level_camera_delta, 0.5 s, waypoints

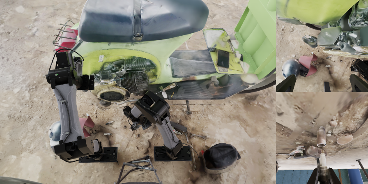R 102 1046 386, 52 82 25, -40 -3 92, 19. L -258 651 428, -2 88 47, 100 0 5, 92. Camera 1142, 2 86 51, 100 -2 0

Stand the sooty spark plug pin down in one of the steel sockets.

R499508499500500501481 L500500500
